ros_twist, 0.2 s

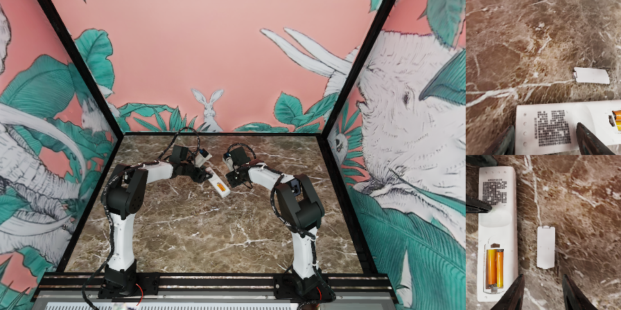R 420 -57 50, 40 28 -87, 57 -82 -1, 41. L 472 70 27, 34 -68 -65, -80 -57 17, 64. Camera -119 -57 880, 63 0 -77, 1 -100 0

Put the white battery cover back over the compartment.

right_twist: {linear: {x: -0.003, y: 0.001, z: -0.029}, angular: {x: -0.03, y: 0.03, z: 0.03}}
right_gripper: {position: 0.042}
left_twist: {linear: {x: 0.000, y: 0.000, z: 0.000}, angular: {x: 0.00, y: 0.00, z: 0.00}}
left_gripper: {position: 0.063}
